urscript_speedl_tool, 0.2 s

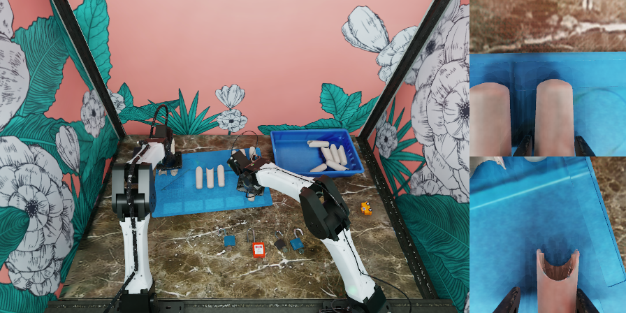R 75 869 555, 8 92 39, 97 2 -23, 45. L -246 872 663, 6 93 37, 99 -10 9, 37. Camera 891, 1 77 64, 100 -1 0

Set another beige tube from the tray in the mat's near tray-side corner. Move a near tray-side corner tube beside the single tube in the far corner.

speedl(in_tool([0.008, -0.006, -0.015, 0.03, 0.01, 0.01]), a=5) # right
rq_move(134) # right
speedl(in_tool([0.009, 0.002, -0.015, 0.00, 0.03, 0.00]), a=5) # left
rq_move(159) # left
